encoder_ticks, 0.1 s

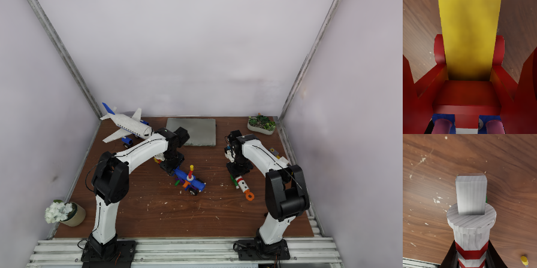R joints 14 99 73 -66 -1 -8, 289 -227 87, -3 -1 -100, 39 -92 0, 28. L joints -36 121 101 -72 0 -91, 323 69 80, -1 0 -100, 83 -56 -1, 52. Camera -120 -53 896, 63 -1 -78, -1 -100 1
2212,3174,2873,1301,2040,1955,28,1637,3420,3193,1234,2053,1008,52

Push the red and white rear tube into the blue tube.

2287,3127,2879,1267,2040,1934,14,1672,3401,3149,1265,2050,1039,38
